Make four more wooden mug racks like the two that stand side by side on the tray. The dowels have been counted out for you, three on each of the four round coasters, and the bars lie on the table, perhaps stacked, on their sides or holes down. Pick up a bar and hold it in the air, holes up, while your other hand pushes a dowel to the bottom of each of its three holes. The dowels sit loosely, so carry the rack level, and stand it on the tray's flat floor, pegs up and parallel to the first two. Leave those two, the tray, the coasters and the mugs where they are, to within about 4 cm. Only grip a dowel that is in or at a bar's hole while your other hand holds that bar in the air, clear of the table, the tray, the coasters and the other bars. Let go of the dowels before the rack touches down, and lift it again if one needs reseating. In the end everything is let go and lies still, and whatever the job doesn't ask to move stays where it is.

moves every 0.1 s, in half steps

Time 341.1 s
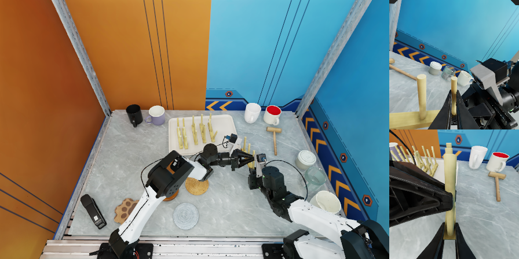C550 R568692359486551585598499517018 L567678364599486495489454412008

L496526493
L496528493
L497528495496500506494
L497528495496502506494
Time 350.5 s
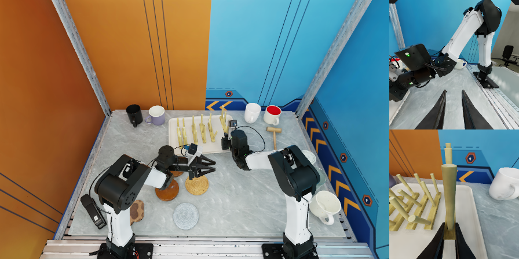C550 R545695413485539591599502516018 L524669349600496491491489401028

R489564523485504492490
R489572514484504490490
R489576505484504490490
R491572496484504490490
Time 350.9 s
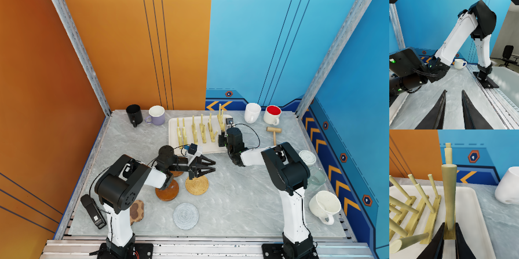C550 R542698418486539591599502515018 L524669349600496491491489401028

R495570489484504490490
R501566488485504492490
R504562489486504494490
R507556487487504493490
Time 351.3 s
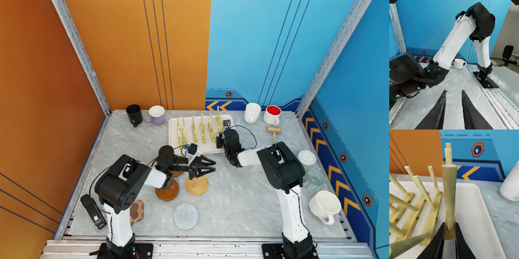C550 R540703418486540590599502514018 L524669349600496491491488401028

R507554487487502493490
R507552487490502494490
R505552488490502494490
R504552487490502494490
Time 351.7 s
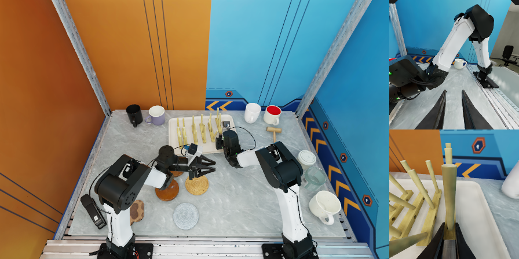C550 R540705418487541590599502514018 L524669349600496491491488401028

R506550486490502494490
R506542486490502494490
R509540487490502494490
R509540487489502492490
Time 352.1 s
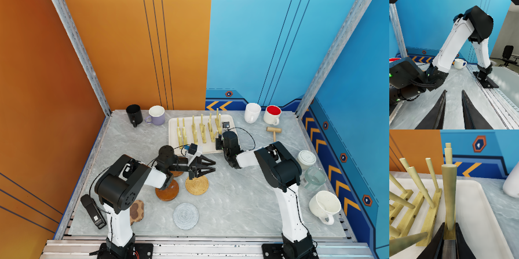C550 R540706418487540591599502514018 L524669349600496491491488401028

R509540487489502492490
R509542487487502493490
R509540487487502493490
R509538487489502492490
R507532487490502494490
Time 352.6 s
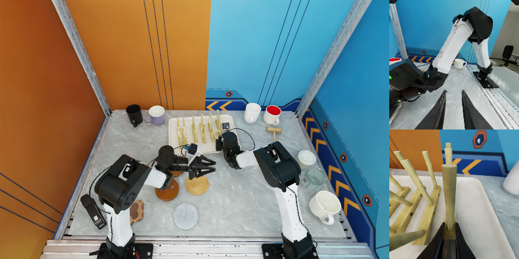C550 R540708418488542590599501513018 L524669349600496491491488401028

R505522488493500495490
R504516491494500496490
R503512492
R502508495
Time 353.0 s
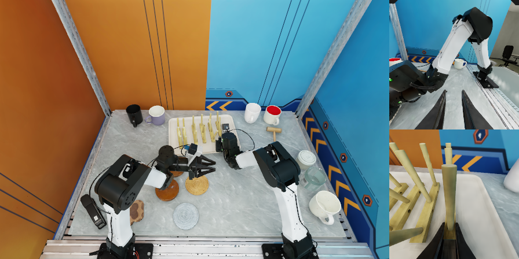C550 R541710417489544589599500513018 L524669349600496491491488401028

R502508495
R502508495
R502508495
R502508495
R502508495
R503506496
R503506496
R503506496
R503506496
R503506496
R503506496
R503506496
R503506496
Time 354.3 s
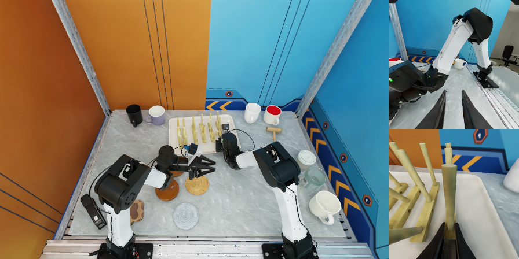C550 R541710417489544589599500513018 L524669349600496491491488401028

R501506497497500499518
R501506497497500499517
R501504497498500501515
R495500498
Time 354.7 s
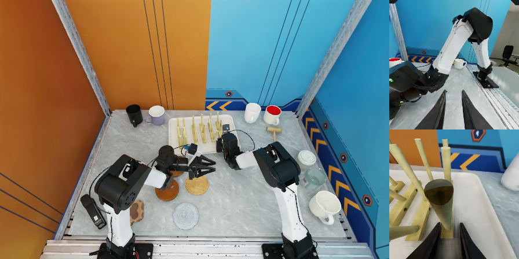C550 R542711417491545589599498511033 L524669349600496491491488401028

R496500500
R496500500
R494500501
R493500499
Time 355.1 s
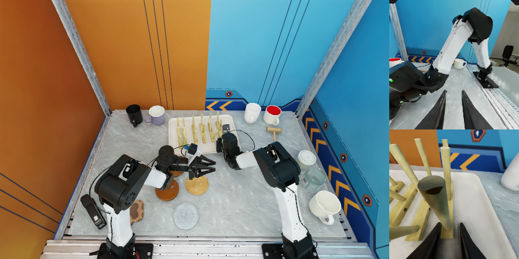C550 R542711417491545589599499511033 L524669349600496491491489401028

R495484498
R495470498
R498456492
R501442488
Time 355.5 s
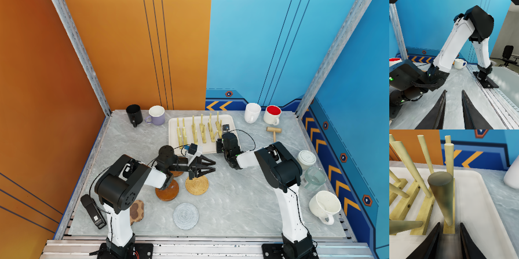C550 R541711414488549586599499514034 L524669349600496491491489401028

R504432471507502501500
R504424462513502503500
R500420473518504504500
R499416485521504505500
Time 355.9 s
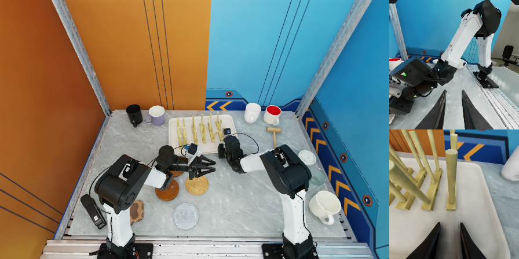C550 R542710405487554583599498516034 L524669349600496491491489401028

R500414496523506506500
R503416496524508508500
R502414499524508508500
R501416506524510508500
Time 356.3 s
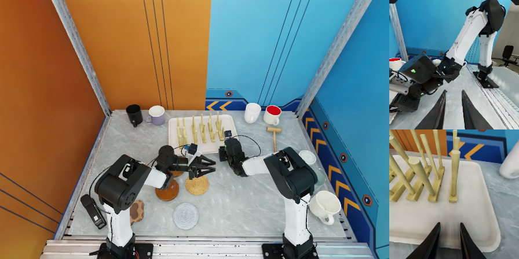C550 R543708400487555582598497518034 L524669349600496491491489401028

R501418511525510510500
R502420513525510510500
R504424512524510508500
R502422513526510507500
